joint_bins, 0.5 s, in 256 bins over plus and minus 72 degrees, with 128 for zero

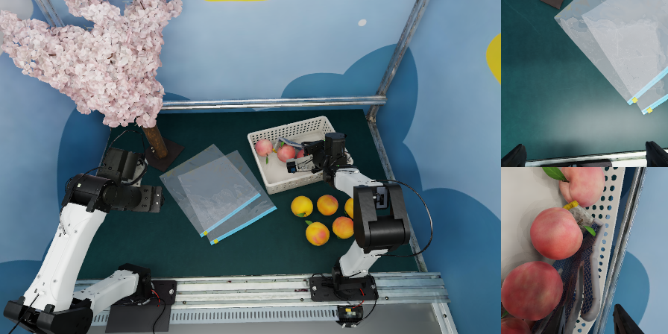R joints 3 92 49 11 -17 -102, 445 -231 131, 78 33 -53, 47 23 85, 35. L joints -15 58 73 -81 -4 -9, 197 266 242, 41 -4 -91, -9 -100 0, 91. Camera -194 -35 966, 56 0 -83, -2 -100 -2

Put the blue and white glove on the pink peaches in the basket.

128 128 129 127 128 127 100 128 128 128 128 128 128 255
